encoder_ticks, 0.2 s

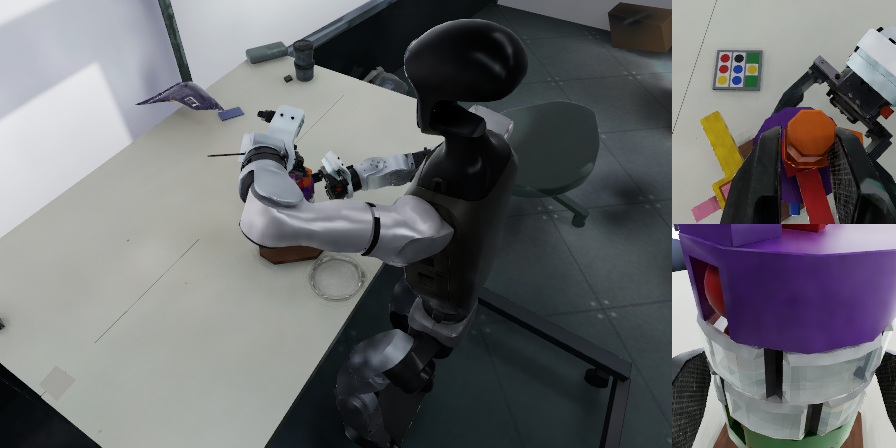R joints -20 -34 38 0 30 -7 17, 294 7 132, 57 82 -9, 82 -57 2, 72. L joints -118 65 -105 -9 -89 25 -30, 295 9 245, 17 -68 -72, -98 -21 -3, 19. Camera -109 506 825, 34 -54 -77, -84 -53 0
1825,1663,2484,2046,2394,1971,2238,72,707,2785,855,1950,1032,2337,1703,19

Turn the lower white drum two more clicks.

1778,1654,2481,2118,2427,1946,2350,61,707,2785,855,1950,1032,2337,1703,7
